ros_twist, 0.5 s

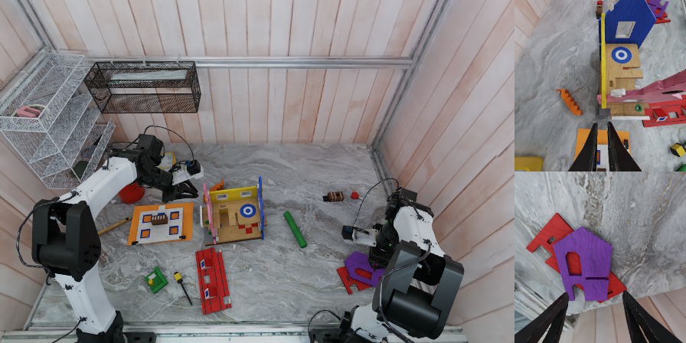R 214 -417 74, 0 -1 -100, 92 -38 1, 68. L 388 129 154, 10 -68 -73, -99 -14 0, 15. Camera -124 -62 877, 64 -1 -77, -1 -100 0

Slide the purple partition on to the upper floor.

right_twist: {linear: {x: 0.012, y: -0.006, z: -0.033}, angular: {x: -0.03, y: -0.05, z: 0.00}}
right_gripper: {position: 0.068}
left_twist: {linear: {x: 0.001, y: 0.001, z: 0.003}, angular: {x: 0.00, y: -0.01, z: 0.00}}
left_gripper: {position: 0.015}
